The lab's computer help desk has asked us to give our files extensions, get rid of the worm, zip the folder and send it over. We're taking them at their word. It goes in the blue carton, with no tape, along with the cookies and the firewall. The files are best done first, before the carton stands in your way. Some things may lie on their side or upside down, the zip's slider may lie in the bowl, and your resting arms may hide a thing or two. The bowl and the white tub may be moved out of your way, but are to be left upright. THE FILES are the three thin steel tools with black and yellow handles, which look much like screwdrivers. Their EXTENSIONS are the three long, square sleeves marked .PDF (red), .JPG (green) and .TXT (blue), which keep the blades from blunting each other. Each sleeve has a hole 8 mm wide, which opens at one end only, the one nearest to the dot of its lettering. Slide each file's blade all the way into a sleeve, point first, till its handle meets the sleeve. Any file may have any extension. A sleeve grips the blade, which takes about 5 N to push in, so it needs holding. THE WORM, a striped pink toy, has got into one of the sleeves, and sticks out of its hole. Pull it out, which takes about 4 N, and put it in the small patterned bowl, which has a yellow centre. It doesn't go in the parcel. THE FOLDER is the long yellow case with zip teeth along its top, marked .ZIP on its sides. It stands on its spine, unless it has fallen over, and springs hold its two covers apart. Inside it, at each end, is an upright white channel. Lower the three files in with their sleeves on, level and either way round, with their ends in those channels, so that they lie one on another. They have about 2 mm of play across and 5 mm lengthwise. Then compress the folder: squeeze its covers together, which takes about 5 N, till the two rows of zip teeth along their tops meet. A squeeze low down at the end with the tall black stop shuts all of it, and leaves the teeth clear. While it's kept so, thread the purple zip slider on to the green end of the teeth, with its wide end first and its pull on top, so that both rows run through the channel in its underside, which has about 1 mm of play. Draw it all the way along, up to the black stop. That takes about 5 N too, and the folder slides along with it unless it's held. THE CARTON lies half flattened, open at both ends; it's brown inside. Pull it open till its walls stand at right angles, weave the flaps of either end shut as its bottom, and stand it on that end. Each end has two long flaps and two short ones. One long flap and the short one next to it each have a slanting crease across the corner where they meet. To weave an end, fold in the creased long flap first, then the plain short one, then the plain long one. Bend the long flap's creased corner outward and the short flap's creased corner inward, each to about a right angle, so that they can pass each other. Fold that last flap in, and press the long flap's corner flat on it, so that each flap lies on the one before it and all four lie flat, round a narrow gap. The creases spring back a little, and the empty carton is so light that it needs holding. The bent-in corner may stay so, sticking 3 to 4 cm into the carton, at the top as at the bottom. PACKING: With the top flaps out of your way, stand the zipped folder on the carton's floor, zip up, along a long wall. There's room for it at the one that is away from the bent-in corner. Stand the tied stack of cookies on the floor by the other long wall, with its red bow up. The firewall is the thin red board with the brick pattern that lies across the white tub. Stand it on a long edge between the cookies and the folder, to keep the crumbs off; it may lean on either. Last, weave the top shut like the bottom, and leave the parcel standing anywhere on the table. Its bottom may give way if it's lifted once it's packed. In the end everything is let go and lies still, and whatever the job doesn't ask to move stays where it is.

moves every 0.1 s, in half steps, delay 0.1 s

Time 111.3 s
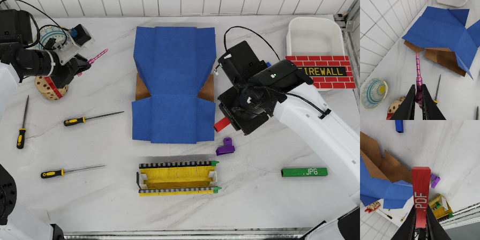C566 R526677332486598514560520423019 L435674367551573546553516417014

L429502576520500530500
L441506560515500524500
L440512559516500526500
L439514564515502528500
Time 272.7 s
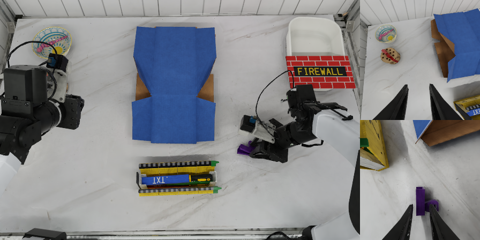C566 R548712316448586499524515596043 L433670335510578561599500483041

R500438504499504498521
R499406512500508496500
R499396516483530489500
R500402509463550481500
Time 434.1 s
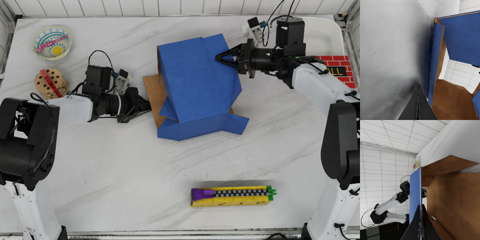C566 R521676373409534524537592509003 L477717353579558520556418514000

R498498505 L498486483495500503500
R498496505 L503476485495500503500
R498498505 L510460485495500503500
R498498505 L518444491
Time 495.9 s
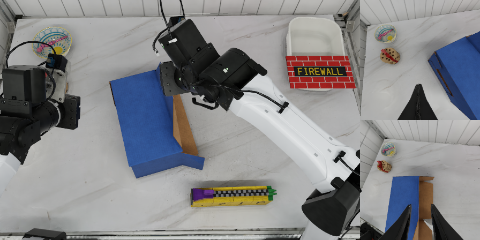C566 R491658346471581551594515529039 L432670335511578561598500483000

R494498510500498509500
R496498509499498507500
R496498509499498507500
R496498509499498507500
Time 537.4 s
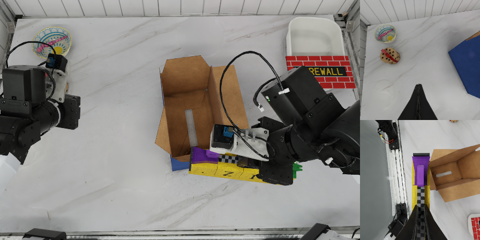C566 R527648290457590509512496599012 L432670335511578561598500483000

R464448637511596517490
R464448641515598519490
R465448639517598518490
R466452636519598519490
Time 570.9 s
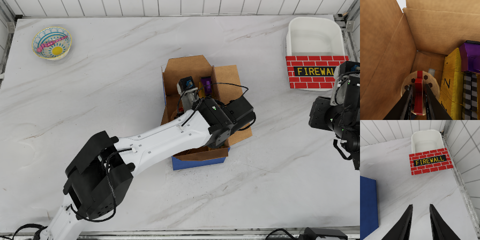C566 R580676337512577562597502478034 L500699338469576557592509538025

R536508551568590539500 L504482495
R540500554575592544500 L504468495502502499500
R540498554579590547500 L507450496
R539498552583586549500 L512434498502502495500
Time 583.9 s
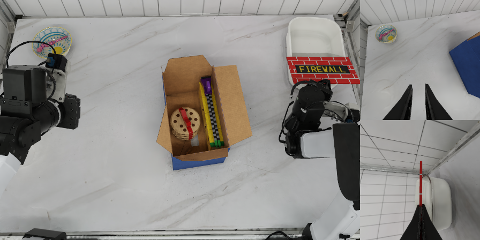C566 R601690367560523577500596472004 L432670335511578562599500483025

R479380500497492495496
R461370496489484492496
R449376493478480489496
R435384492470474486496
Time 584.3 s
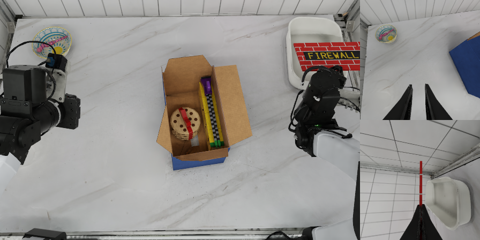C566 R599668366558522578503596471004 L432670335511578562599500483025

R431392489467474484496
R424404484459468479496
R416410479453464475496
R403422474449458468496
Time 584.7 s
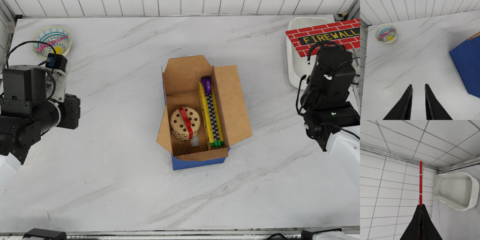C566 R589649365550526582513592463004 L432670335511578562599500483025

R394430470447452465496
R378466462442444458496
R369494458438436451496
R361518456438430447496
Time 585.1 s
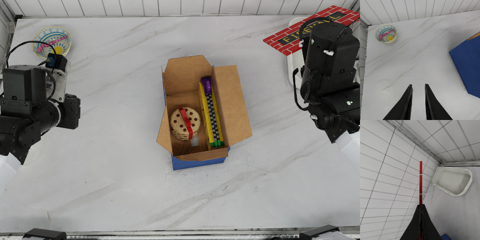C566 R569634361533540586542575449004 L432670335511578562599500483025

R359530459439428444496
R358532462442424442496
R358526462447422442496
R359526459454422443496
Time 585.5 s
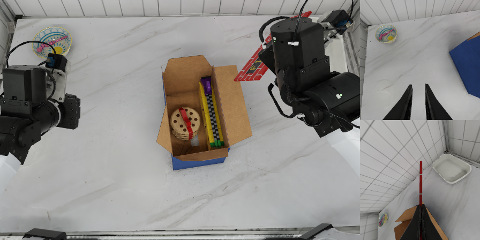C566 R545636354513559580578544455004 L432670335511578562599500483025

R362528457458420445496
R377526461463428452496
R396518467469436458496
R418510473477448465496
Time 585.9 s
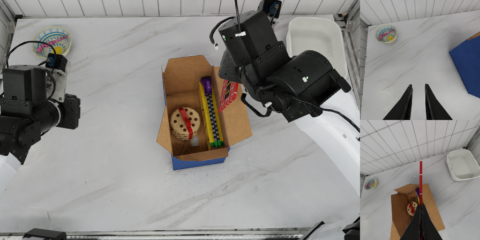C566 R524639346501573568598513485004 L432670335511578562599500483025

R433506476481456472496
R447520481486466478496
R454534486489472483496
R464554492493482490496
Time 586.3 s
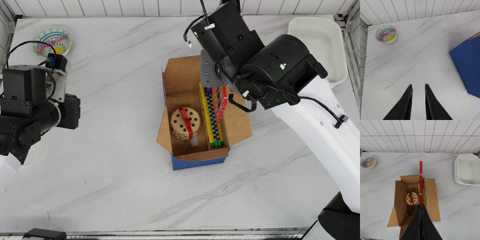C566 R515640342497580560600499507004 L432670335511578562599500483025

R470568500495490496496
R474566507
R473538510509498509496
R472504515516500517496
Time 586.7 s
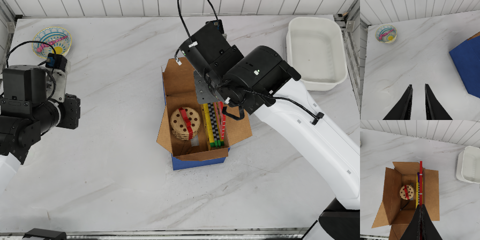C566 R515655339503585552599489513004 L432670335511578562599500483025

R472490515518500517496
R472482515516500517496
R475482513514500513496
R474482511511500512496
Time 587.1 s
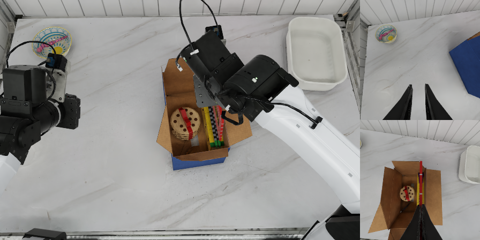C566 R514657339500584554599491513004 L432670335511578562599500483025

R478484509510500511496
R478484509510500511496
R478484509510500511496
R480484509510500511496
R479484507510500511496
R479486507510500511496
R479486507510500511496
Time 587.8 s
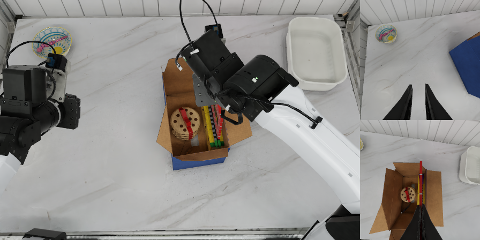C566 R514657340500584555599492513004 L432670335511578562599500483025

R480484506509500509496
R480482506510500511496
R481482508510500511496
R481482508510500511496
R479490507509500509496
R477496508509500509496
R477508508509502509496
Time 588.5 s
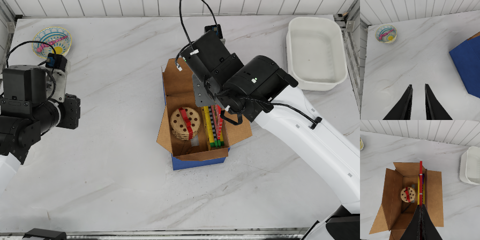C566 R514657340500584555599492513004 L432669335511578562599500483025

R473518510510502511496
R474522511510502511496
R473520514513504511496
R472516515514504513496
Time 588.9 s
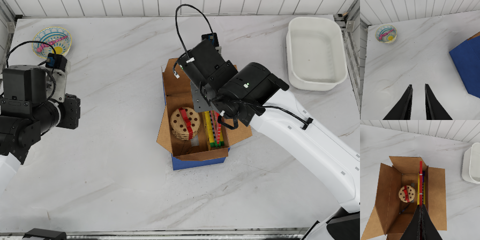C566 R513664339501585553599490514004 L432669335511578562599500483025

R473512514515504515496
R476500515515504515496
R478496514515504515496
R480500513511504512496
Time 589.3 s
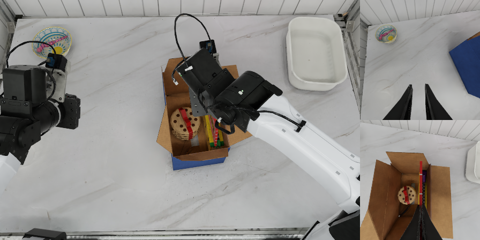C566 R512668339500584554599491514004 L432669335511578562599500483025

R481504510510504511496
R482508509509504509496
R482506509509504509496
R482502509510504511496
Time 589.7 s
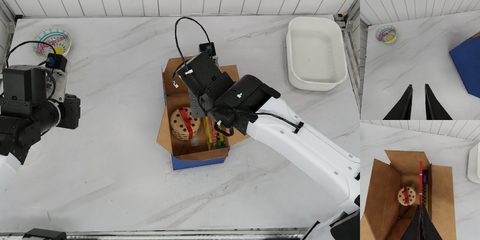C566 R512671340500584554599492514004 L432669335511578562599500483025

R482500509510504511496
R482498509510504511496
R483492511510504511496
R482490509510504511496
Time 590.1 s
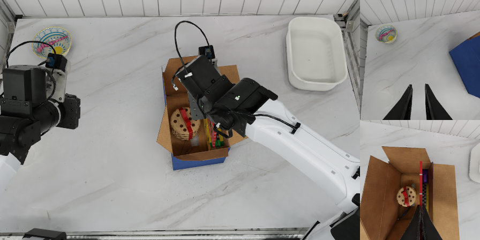C566 R512673340499584555599492514004 L432669335511578562599500483025

R484490508509504509496
R484490508509504509496
R484490508509504509496
R484490508509504509496
R484490508509504509496
R484490508509504509496
R484490508509504509496
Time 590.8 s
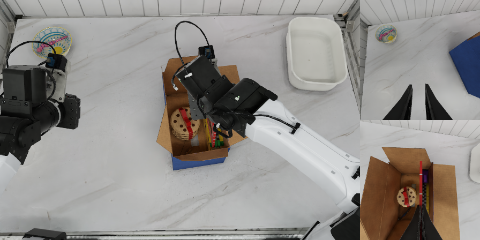C566 R512673340499584555599492514004 L432669335511578562599500483025

R488490507509504509496
R492490506507504505496
R498490505505504504496
R500490504
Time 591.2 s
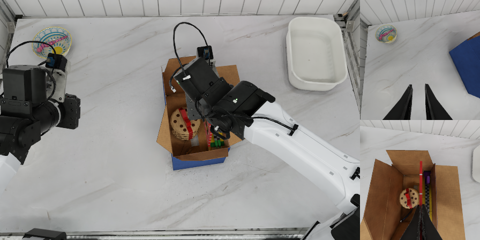C566 R510673340497582557599495513004 L432669335511578562599500483025

R500490504
R500490504
R500490504
R500490504
R500490504
R500490504
R500490504
R500490504
R500496504
R499502503
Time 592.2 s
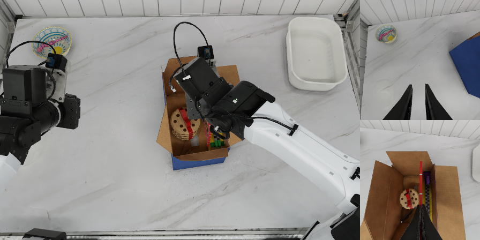C566 R510673341497582557599495512004 L432669335511578562599500483025

R499512503
R503522501
R504534498
R502536499
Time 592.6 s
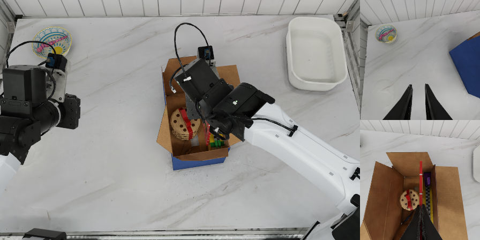C566 R510674341497581558599496511004 L432669335511578562599500483025

R501536502
R499534503
R499538503
R501542502
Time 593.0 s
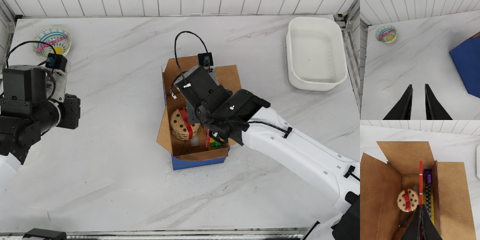C566 R510679341497582558599495511004 L432669335511578562599500483025

R501546502
R499544503
R498532505
R498530505
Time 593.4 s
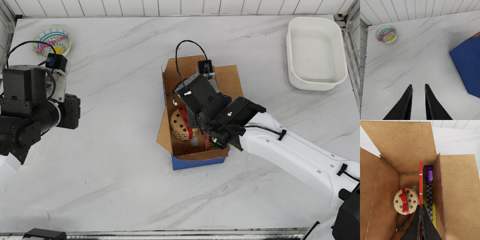C566 R510685340497581558599496511004 L432669335511578562599500483025

R500532504
R503536501
R503536501
R501530502
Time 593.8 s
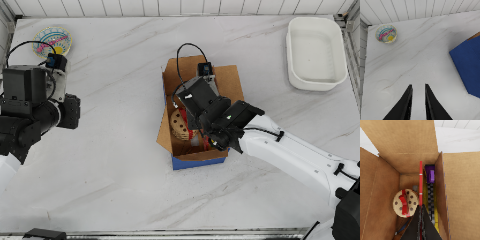C566 R510687341496581559599497511004 L432669335511578562599500483025

R501534502
R503538501
R504540498495500496496
R504536498495500496496
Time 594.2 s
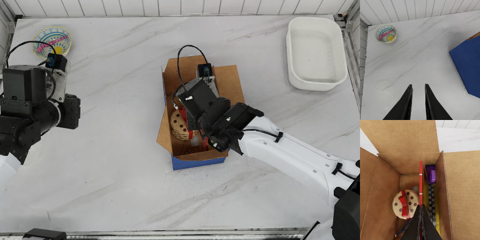C566 R510688341495580560599497511004 L432669335511578562599500483025

R503532501495500496496
R503530501494500494496
R504530498494500494496
R504530498494500494496
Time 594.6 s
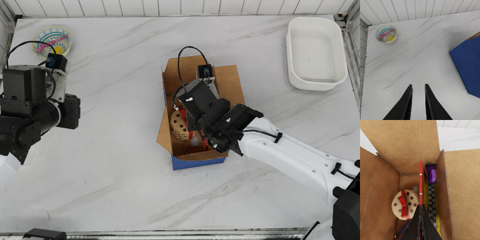C566 R510689341495580560599498511004 L432669335511578562599500483025

R504530498494500494496
R504530498494500494496
R504530498494500494496
R504528498494498494496
R504520498
R502508499
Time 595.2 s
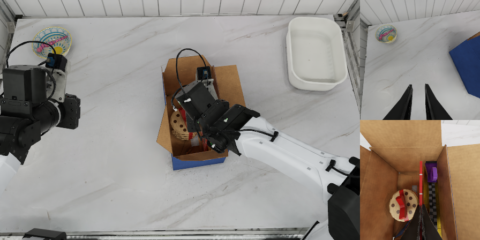C566 R510691341496581559599496511004 L432669335511578562599500483025

R502508499
R504510498
R502510499
R502508499
R502508499
R502510499
R502508499
R502510499
R502510499
R502510499497500499516
R502510499497500499516
R502508499497500499512
R504508498
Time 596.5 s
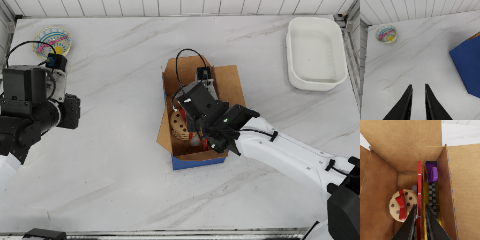C566 R510692341496581559599496511018 L432669335511578562599500483025

R504506498
R504506498
R502506499
R502506499
R502492499
R502480499
R502462499500500500500
R498442501
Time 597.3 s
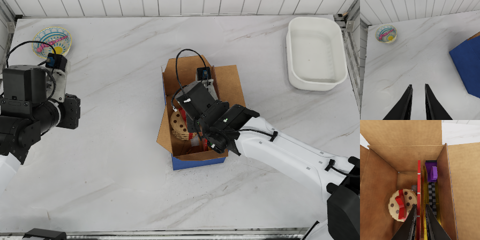C566 R510692341497581559599496511019 L432669335511578562599500483025

R500420500
R502406499
R506414494
R511428490
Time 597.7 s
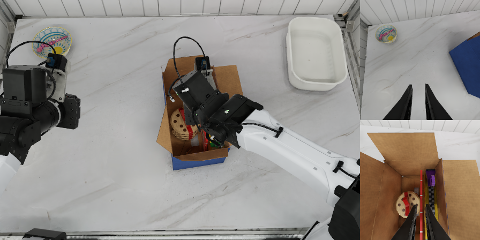C566 R508682343496580560599497511019 L432669335511578562599500483025

R503454471494500501500
R492468459491500505500
R474474442488500511500
R459472431486500516500
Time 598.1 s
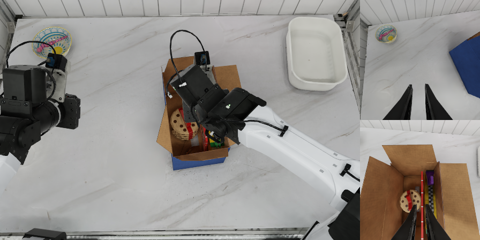C566 R507678340497582558599497511019 L432669335511578562599500483025

R452470426483502520500
R451470424483502523500
R451472424480504522500
R455476429480504522500
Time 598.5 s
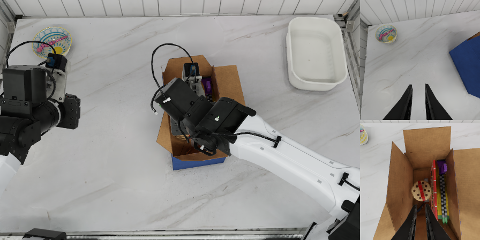C566 R499676330491585553599504511019 L432669335511578562599500483025

R468478444483504518500
R475486452482502514500
R479486457484502513500
R478486458486500512500
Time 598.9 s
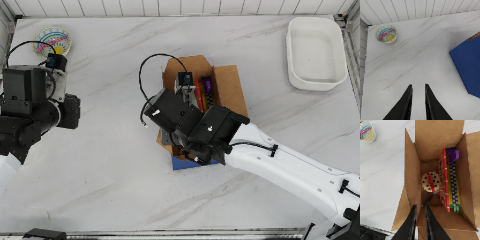C566 R494675324486587548599511509019 L432669335511578562599500483025

R479488459487500509500
R482488466489500508500
R487486475492500506500
R491490478491498505500
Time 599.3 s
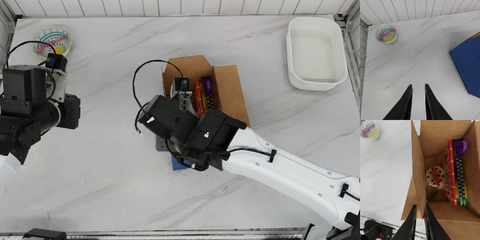C566 R490673319482588545598517507019 L432669335511578562599500483025

R490492476491498505500
R487490475491498505500
R483490473491498505500
R488490477491498505500
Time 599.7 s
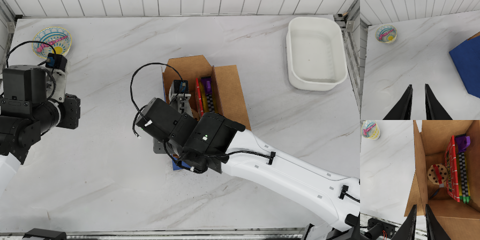C566 R489673317481588543598518506019 L432669335511578562599500483025

R492494481492498502500
R497498486492498502500
R498496488494498501500
R496496488494496501500
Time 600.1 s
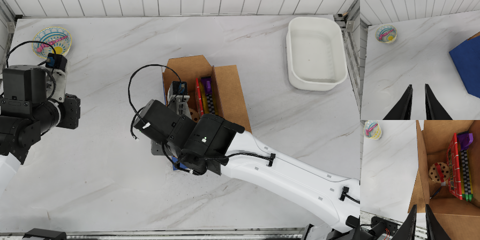C566 R488672316480588543598520505019 L432669335511578562599500483025

R496496488494496501500
R496496488494496501500
R499496489496496500500
R499496489496496500500
R499496489496496500500
R499496489496496500500
R499496489496496500500
R499496489496496500500
R499496489
